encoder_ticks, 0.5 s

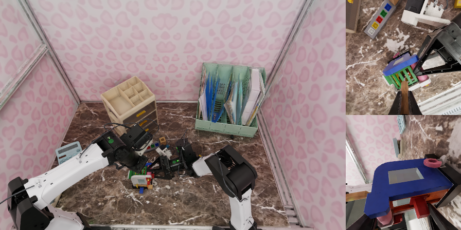R joints 36 113 46 34 -66 61, 235 47 94, -25 94 -22, 1 -22 -97, 74. L joints -44 85 78 -68 -4 -14, 230 92 192, 23 -13 -96, -51 -86 -1, 11. Camera -103 -57 912, 63 2 -77, 1 -100 -1
2453,3337,2575,2432,1296,2746,74,1544,3020,2939,1277,2001,1894,11

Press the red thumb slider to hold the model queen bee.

2453,3337,2575,2432,1296,2746,71,1540,3028,2926,1290,2000,1891,0
